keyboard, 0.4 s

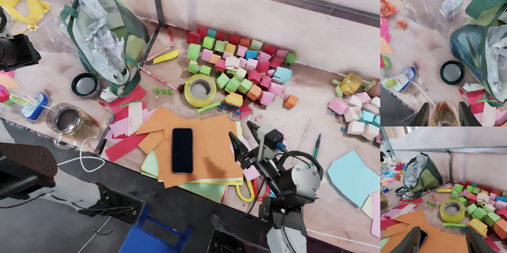R 140 531 142, -50 12 85, 86 9 50, 59. L -443 501 344, -13 88 46, 95 -1 30, 37. Camera 768, 0 96 27, 100 0 0

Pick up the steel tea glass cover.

R> a86 f26 w16 i4 q8 j8 L> x1
